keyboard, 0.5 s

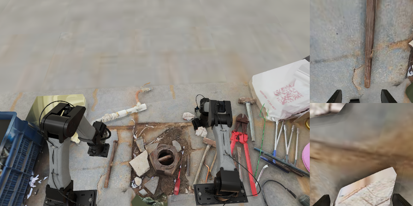R 294 1178 576, 0 100 -5, 97 1 24, 77. L -308 1043 350, 0 100 -1, 100 0 -10, 49. Camera 1201, -1 83 55, 100 1 0

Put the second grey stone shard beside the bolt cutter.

R> a67 r33 s46 k3 e2
